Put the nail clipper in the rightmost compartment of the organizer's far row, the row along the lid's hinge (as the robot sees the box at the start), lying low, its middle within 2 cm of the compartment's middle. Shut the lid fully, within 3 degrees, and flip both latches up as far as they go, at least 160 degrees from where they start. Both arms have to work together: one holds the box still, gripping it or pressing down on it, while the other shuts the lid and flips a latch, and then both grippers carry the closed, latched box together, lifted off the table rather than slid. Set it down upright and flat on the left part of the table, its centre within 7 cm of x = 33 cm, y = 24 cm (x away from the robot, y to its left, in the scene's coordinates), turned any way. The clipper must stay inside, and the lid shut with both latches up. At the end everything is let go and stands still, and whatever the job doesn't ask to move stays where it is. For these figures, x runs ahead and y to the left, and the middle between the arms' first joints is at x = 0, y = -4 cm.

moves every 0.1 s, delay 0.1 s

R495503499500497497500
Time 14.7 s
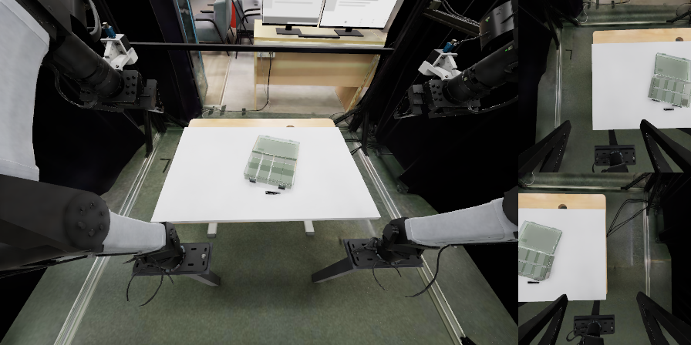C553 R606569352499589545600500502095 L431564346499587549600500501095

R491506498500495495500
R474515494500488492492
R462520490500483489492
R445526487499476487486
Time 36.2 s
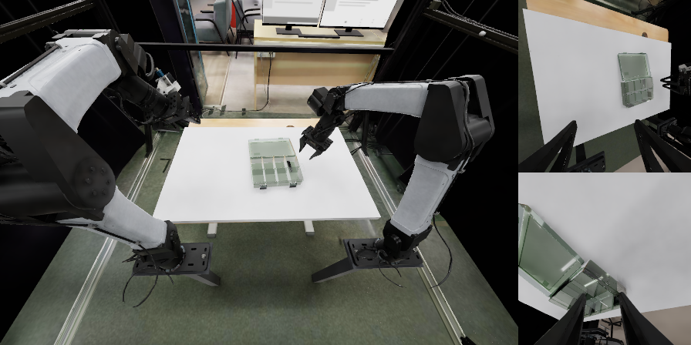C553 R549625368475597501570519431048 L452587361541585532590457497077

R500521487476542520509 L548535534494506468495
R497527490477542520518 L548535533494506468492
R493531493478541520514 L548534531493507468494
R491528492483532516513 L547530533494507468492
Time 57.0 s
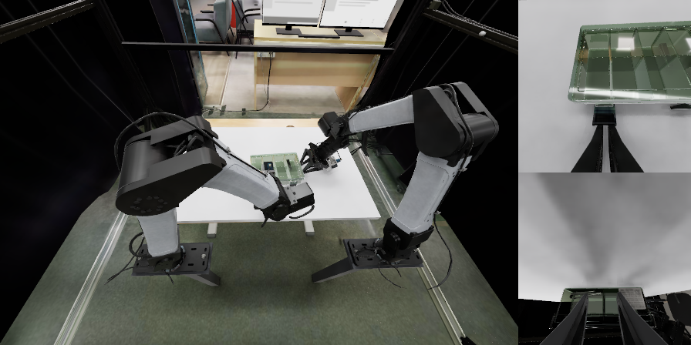C553 R548640362446584496509501400040 L511637334489570571599503512009

L503486514502501497500
R500499498499500501521 L502487508501501498500
R500498497497501502521 L501486506501500498500
R510489499501498499515 L502481493502498497500
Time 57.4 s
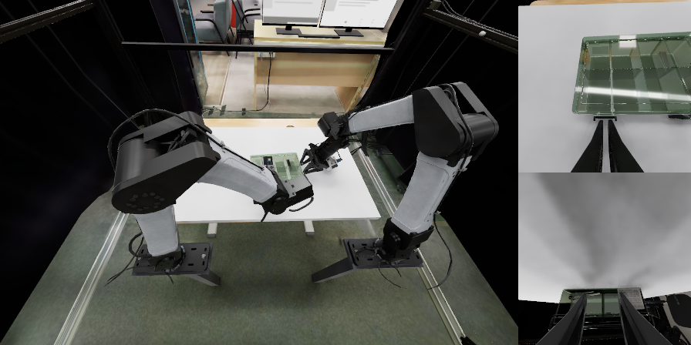C553 R549641361448585494509499400052 L510635337488570571599504512009

R518478507506494498500 L504477480502497496500
R524475505512489494500 L512477479488503484500
R526472504518485490500 L521478482474511472500
R518473503528478486500 L525476499469516462500
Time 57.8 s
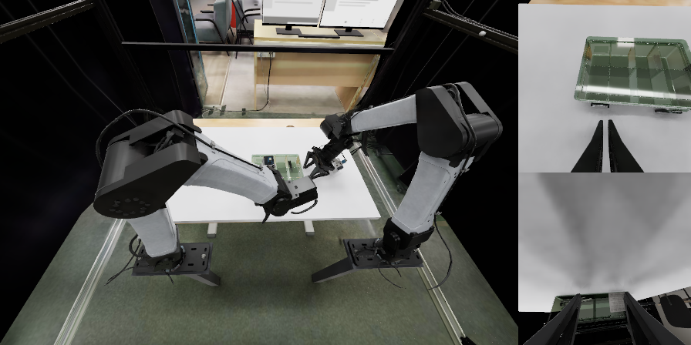C553 R553641357453587489514495401059 L512631333491571570599501512009

R511479500535473481500 L528478509470521458500
R504484493536470479494 L532490514473525457500
R501484494537470480494 L537496516475528455500
R502482498538471481493 L536493520479526455500
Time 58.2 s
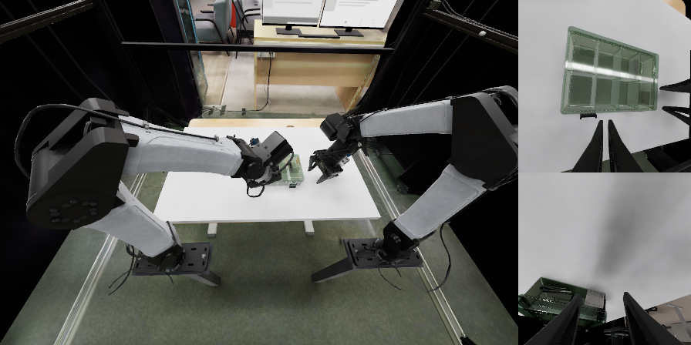C553 R557637350471596499539511409058 L514624339525585547594466511009

R502481500538472481500 L535487523483524455500
R498480502538473481494 L524503519491515470500
R494480504539473482500 L514515517498507483500
R485480509539474483500 L500527505499502498500
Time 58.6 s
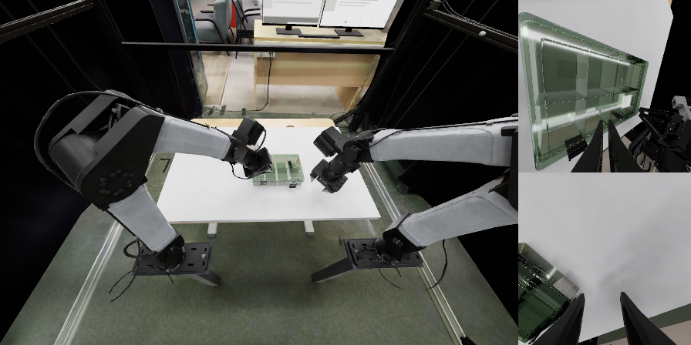C553 R559635338493597522574520436049 L516627350559577524577437515009

R479480512539474484500 L486540493497499508500
R469483518538474484500 L478548482492498512500
R462486520537473484500 L471558475488498516500
R456487521536473485505 L472556474487498516500
